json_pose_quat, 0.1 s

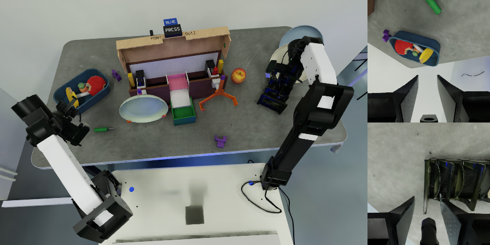R 342 -389 121, 0 0 -100, 84 -55 0, 38. L 221 428 223, 66 27 -71, -66 66 -36, 30. Camera -150 31 819, 47 -1 -88, -5 -100 -1
{"right": {"position": [0.342, -0.389, 0.121], "rotation": [0.000, -0.880, -0.474, -0.002], "gripper": 0.038}, "left": {"position": [0.221, 0.428, 0.223], "rotation": [0.383, -0.409, 0.828, -0.026], "gripper": 0.030}}

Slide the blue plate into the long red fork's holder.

{"right": {"position": [0.339, -0.388, 0.105], "rotation": [-0.004, -0.883, -0.470, -0.002], "gripper": 0.031}, "left": {"position": [0.222, 0.428, 0.223], "rotation": [0.382, -0.409, 0.828, -0.026]}}
